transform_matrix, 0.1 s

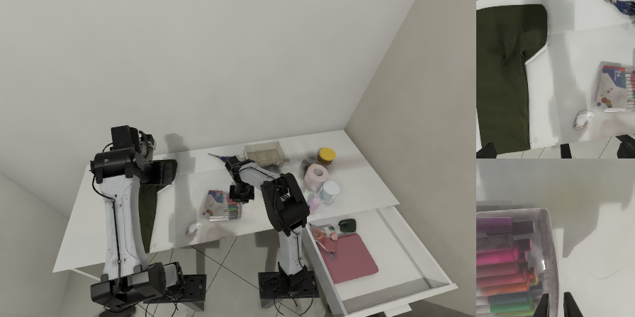R 320 -43 42, -1 0 -100, -6 -100 0, 13. L 272 248 321, 48 2 -88, 2 -100 -2, 95. Camera -122 0 883, 64 -3 -77, -3 -100 2
right matrix: 0.998 -0.060 -0.006 0.320 -0.060 -0.998 0.000 -0.043 -0.006 0.001 -1.000 0.042; gripper: 0.013
left matrix: 0.876 0.016 0.482 0.272 0.007 -1.000 0.022 0.248 0.482 -0.016 -0.876 0.321; gripper: 0.095

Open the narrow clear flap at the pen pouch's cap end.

right matrix: 0.998 -0.060 -0.005 0.320 -0.060 -0.998 0.000 -0.043 -0.005 0.000 -1.000 0.037
